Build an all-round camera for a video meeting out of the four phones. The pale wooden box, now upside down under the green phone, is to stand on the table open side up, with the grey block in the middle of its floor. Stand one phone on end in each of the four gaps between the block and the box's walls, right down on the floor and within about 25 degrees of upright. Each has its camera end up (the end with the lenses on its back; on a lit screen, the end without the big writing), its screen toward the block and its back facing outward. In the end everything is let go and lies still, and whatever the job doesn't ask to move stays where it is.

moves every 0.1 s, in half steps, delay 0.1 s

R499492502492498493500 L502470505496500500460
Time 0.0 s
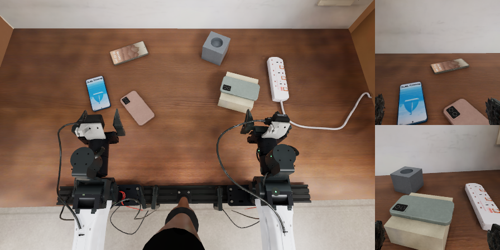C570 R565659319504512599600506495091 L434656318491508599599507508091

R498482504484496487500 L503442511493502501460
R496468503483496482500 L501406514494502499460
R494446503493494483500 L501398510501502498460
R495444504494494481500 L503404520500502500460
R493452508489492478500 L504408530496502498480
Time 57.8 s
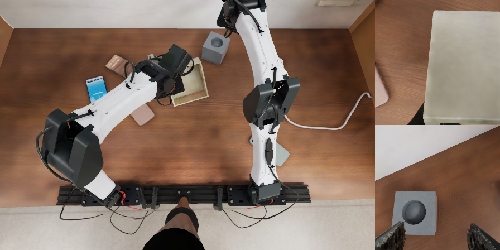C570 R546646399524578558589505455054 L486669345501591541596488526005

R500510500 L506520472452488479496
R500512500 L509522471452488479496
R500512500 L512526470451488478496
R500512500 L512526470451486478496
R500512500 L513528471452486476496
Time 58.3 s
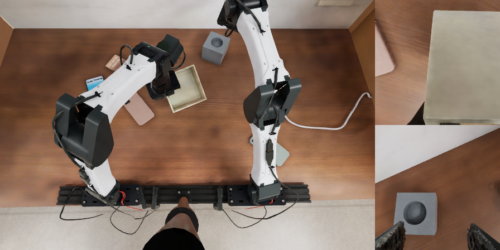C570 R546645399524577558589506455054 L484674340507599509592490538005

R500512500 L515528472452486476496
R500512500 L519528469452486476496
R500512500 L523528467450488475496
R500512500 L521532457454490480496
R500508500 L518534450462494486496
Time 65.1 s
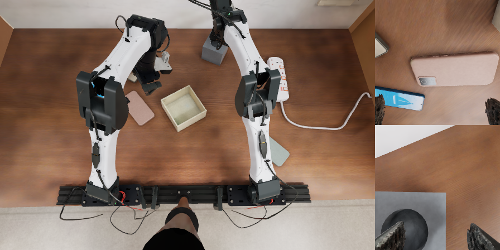C570 R544675407526582551590500456054 L461676354474596492547505412090

L468498551501558514500
L469500554501558514500
L469498554500558516500
L469500554499556518500
L469502556499556518500
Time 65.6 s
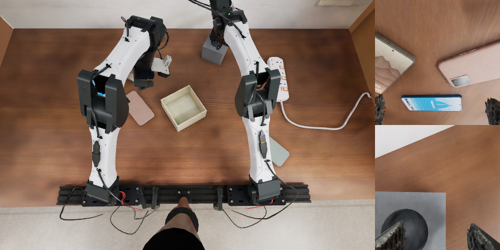C570 R544675407526582551590500455054 L456678363466594502509506401090

L470500559499556518500
L468498562500556521500
L467500564500556521500
L466506559497554521500
L465512547496548520500
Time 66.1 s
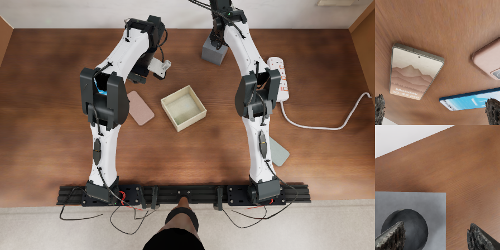C570 R544675407526582551590500455054 L453682373461591515475505403090

L468514535494540519500
L474512518491528516500
L477516513492520514500
L481516515496516512500
L480516516500512509500
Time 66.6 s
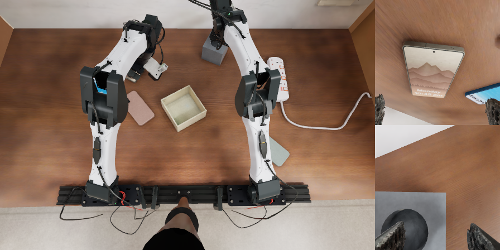C570 R544675407526582551590500455054 L450684378459589521457501410090

L480516512498510508500
L478516511498510508500
L480514512498510508500
L481514510498508508500
L483510507498506508500
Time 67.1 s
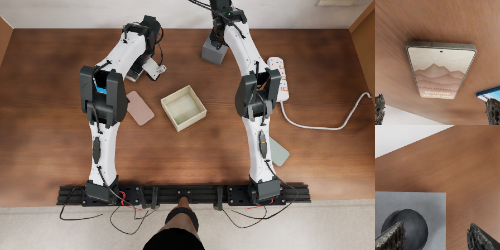C570 R544675407526582551590500455054 L449686382459588525450501413090

L485510503499502506500
L486508501499500506500
L487506500
L487504500
L487504500
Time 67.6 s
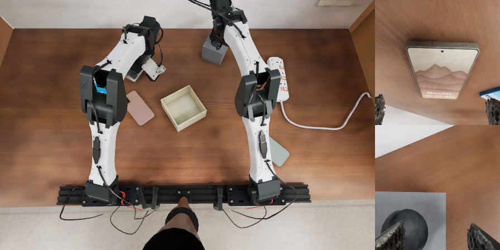C570 R544675407526582551590500455054 L448687382458587525449500414090

L490504501
L493502501
L497502501
hold
hold
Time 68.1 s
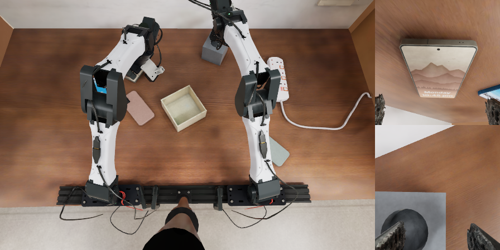C570 R544675407526582551590500455054 L447687382457587525449499414090

hold
R501498503504500500500
R501498503508500502500
R501510503506500501500
R499504502506500501500
R500496504506500501500
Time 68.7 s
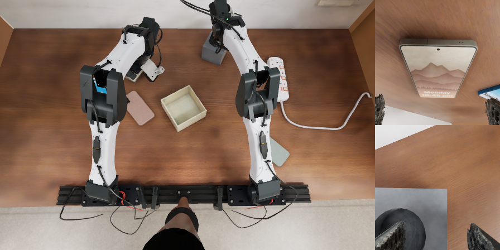C570 R544681407526582551590500455054 L447688382456587524449499414090

R501498503
R499496506506500501500
R500496504506500501500
R499490506506500501500
R500492504
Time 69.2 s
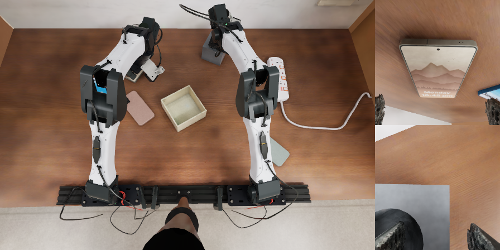C570 R544685407526582551590500455054 L447688382456587524449499414090

R501494503
R502498501503500499500
R500504500498500499500
hold
hold
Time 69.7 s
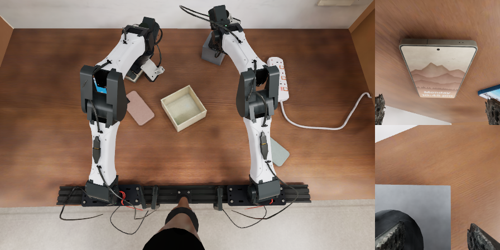C570 R544685407525581552589501455054 L447688382456587524449499414090

hold
hold
R500502504
R500502504
R500502504
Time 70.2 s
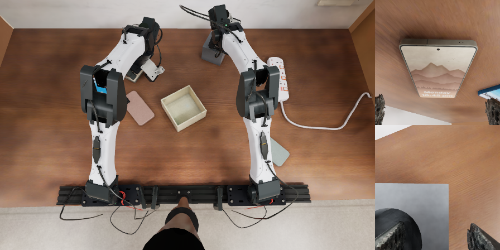C570 R544685407526582551589500455054 L447688382456587524449499414090

R500504504
R500504504
R501506503
R501508498
R501506498
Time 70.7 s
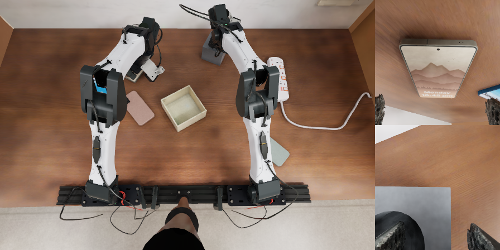C570 R544685408525582552589501455054 L447688382456587524449499414090

R501504498
hold
R501502498500500500460
R501502498500500500460
R500474504504500500467 L484486505503496499500
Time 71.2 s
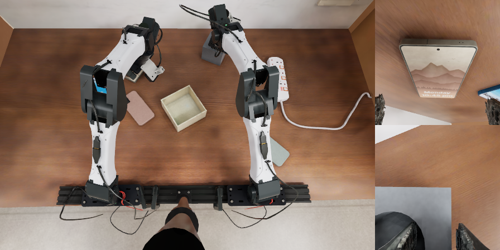C570 R544685408525581552589501455023 L447688382456587524449499414090

R500444509509500500478 L467472507505492498500
R499416515512502502478 L452460508508490498500
R497412519517502502478 L459464505505492498500
R487402511514498503490 L451468498504490497500
R483406489504494500490 L441468495503488499500
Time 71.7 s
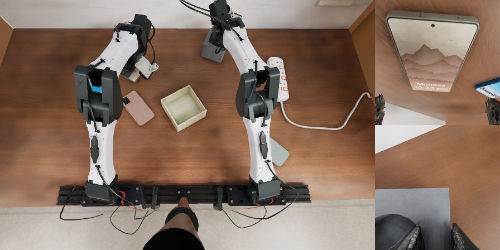C570 R544680408526581552589501455023 L440686383455586524454501411090

R461406472502484501490 L453472495503490499500
R440418463502474501490 L473472495503494499500
R430422444497468501490 L496470495
R430404437503464504490 L504470497
R435388440508464507490 L504470497
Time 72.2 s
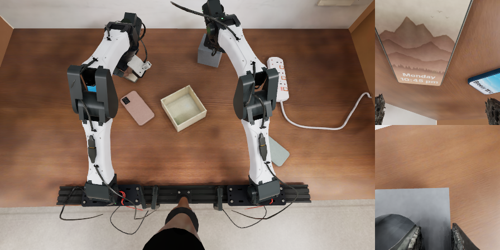C570 R535677398521586546595494468023 L433686383454586521459500409090

R438382442512464507490 L504472497
R455398462514474508490 L503474499
R456408456514472508490 L503474499
R457416445511470508490 L504480500
R452414429510466507490 L504490500
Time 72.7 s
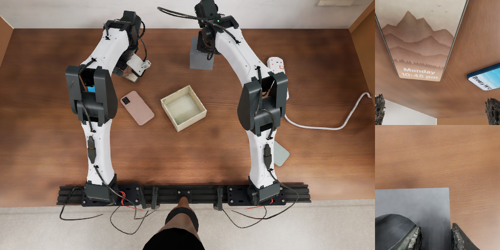C570 R527668389511586550599495486023 L433683383454586522459502409090

R457412449513472509490
R456412447515472510490
R459420437513470509490
R459426421511464508490
R452424417512460511490
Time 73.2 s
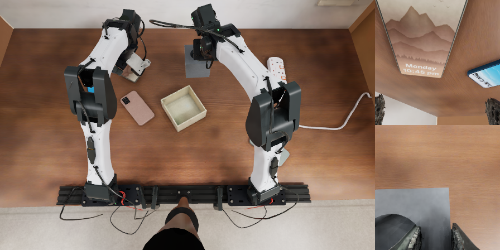C570 R520662378502585552600497501023 L433682383455586523459502409090

R453426415512460511490
R456434417512460511490
R457448415511460508490
R457460411511458508490
R459466416510460507490
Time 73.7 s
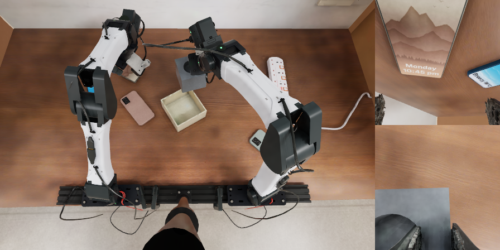C570 R513657361487583553597499526023 L433682383455586523459502409090

R462480423508462507490
R466488434508466507490
R472494442508470507490
R476492448507474508490
R479482459507480508490
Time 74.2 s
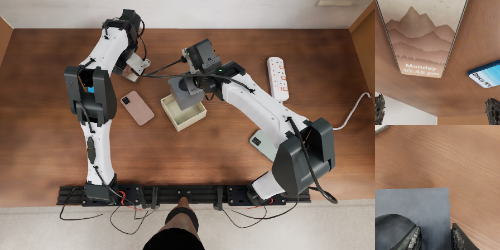C570 R508662349478584550590498543023 L433682383455586523459502409090

R484480471507486508490
R487480482507490508490
R492484486505492507490
R491484488504494509490
R490484490506494510490
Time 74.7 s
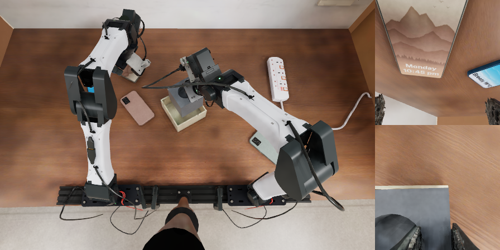C570 R507665346476584549588497547023 L433682383455586523459502409090

R490486490504494509490
R492486489504494509490
R491480491505494507490
R491478491505496507490
R490474493505496507490
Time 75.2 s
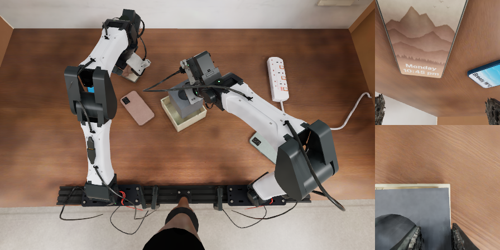C570 R507668346476584549588498548023 L433682383455586523459502409090

R490474493504496509490
R490474493504496509490
R490474493504496509490
R492474493505496507490
R494476494503498506490
R496486495
R498496499
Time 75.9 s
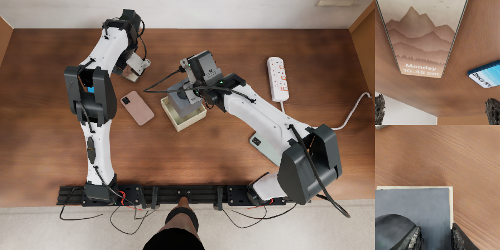C570 R506664345472582550587499549023 L433682383455586523459502409090

hold
hold
hold
R505530496499504497490
R509556491497508496490
R510554490496508495490
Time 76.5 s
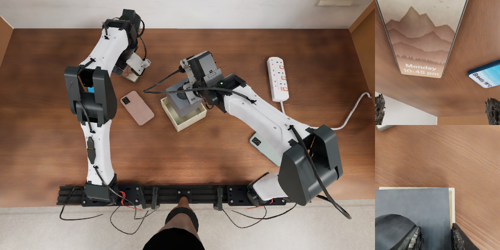C570 R506666345471581550587500550023 L433682383455586523459502409090

R511558492496508495490
R508556502499508497490
R509560500496506495490
R509562500495506493490
R507558504497504494490
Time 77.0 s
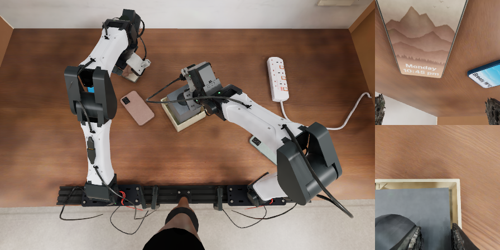C570 R506673343471581551588501548023 L433682383455586523459502409090

R507556504497504494490
R508552502497504494490
R508548502497504494490
R506532506497504496490
R501518510499504497490
